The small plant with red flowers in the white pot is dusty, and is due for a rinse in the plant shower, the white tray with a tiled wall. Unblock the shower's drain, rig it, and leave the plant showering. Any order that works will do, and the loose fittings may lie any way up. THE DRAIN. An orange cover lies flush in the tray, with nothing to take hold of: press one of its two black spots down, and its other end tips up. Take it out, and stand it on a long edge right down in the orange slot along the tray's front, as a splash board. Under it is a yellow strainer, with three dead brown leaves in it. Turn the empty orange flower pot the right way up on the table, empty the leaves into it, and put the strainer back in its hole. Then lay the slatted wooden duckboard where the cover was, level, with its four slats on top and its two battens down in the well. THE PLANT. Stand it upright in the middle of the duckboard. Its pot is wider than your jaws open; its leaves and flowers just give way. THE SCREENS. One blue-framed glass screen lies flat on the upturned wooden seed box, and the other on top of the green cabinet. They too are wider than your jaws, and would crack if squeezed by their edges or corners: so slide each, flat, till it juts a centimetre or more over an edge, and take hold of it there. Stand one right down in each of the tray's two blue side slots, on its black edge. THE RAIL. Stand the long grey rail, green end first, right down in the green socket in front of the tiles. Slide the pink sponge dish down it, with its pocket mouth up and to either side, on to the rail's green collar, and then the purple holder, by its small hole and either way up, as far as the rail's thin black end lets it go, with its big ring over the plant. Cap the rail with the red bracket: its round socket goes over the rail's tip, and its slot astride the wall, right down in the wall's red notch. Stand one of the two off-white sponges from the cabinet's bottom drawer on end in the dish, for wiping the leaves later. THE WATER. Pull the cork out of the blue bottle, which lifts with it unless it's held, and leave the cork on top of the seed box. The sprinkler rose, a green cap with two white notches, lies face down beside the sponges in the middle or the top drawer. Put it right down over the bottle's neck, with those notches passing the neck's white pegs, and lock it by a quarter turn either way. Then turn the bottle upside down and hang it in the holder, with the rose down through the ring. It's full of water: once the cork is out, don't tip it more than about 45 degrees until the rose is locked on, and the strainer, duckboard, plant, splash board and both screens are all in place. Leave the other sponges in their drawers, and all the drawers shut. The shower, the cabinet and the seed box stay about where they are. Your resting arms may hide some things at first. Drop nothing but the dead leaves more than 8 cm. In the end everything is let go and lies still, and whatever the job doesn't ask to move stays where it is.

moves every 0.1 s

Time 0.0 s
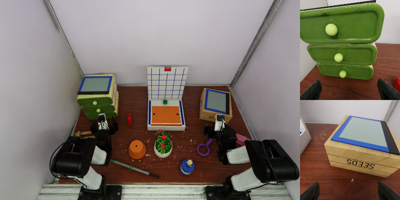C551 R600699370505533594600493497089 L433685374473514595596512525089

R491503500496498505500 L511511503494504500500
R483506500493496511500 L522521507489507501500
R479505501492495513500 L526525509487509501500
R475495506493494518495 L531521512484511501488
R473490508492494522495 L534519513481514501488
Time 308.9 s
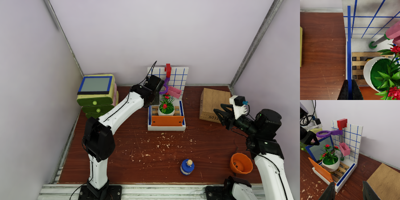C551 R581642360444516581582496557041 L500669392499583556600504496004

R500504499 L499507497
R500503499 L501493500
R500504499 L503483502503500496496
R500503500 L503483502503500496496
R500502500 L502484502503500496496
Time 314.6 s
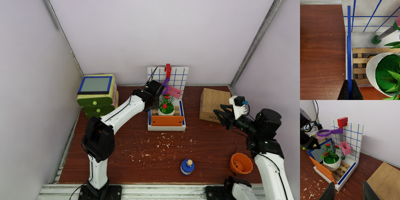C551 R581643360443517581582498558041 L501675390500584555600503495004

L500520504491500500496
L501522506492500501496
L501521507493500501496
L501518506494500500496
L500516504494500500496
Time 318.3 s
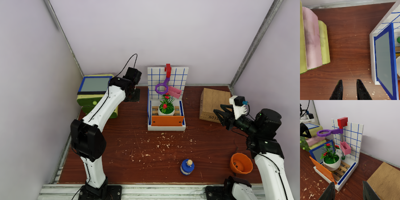C551 R581643360443517581582498558041 L473664394492587548599513493019

L460476504503505504493
L462477505503505504500
L461476507504505504494
L461476508504506504494
L463477508504506503500
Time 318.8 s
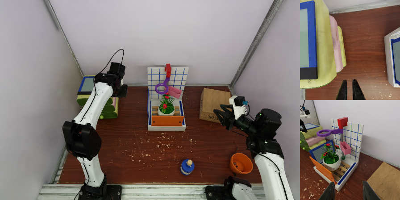C551 R581643360443517581582498558041 L456659399489586550598517491008

L463478509504505503500
L463482511504505504500
L465486512503505504500
L464490514502505504492
L464495517501505504492
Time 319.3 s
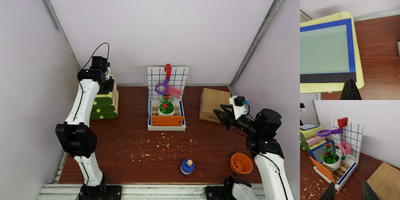C551 R581643360443517581582498558041 L439652404486583555597522491000

L464499517501505504500
L464500517500505504500
L464499517501505504500
L465497518502505504500
L463499516502505504500
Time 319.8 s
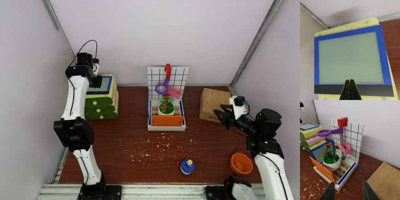C551 R581643360443517581582498558041 L424651410483581556596527490000

L462500516502505505500
L463501516502505505500
L463503517503504504500
L467504516503504504500
L471503516503503503500
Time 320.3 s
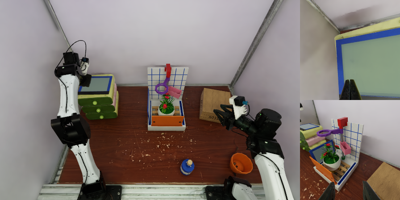C551 R581643360443517581582498558041 L407652415479579557594532490000

L476502515504503503500
L485500513504503502500
L489503509503503501500
L490505509503502501500
L490507510502502501500
